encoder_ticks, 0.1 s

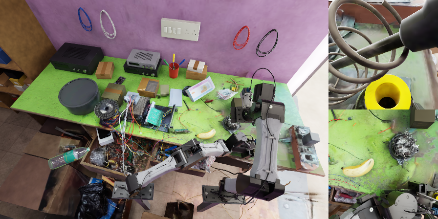R joints -11 78 99 -84 -6 -11, 280 -267 304, 46 2 -89, 3 -100 0, 80. L joints -66 161 123 19 24 8, 233 -447 23, -2 -95 -31, -100 2 0, 54. Camera -157 48 983, 56 4 -82, 4 -100 -2
1919,2940,3172,1091,1978,1918,80,1302,3879,3442,2262,2324,2143,54

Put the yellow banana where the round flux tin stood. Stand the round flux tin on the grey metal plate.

1919,2940,3172,1091,1978,1918,80,1296,3879,3442,2264,2313,2128,51
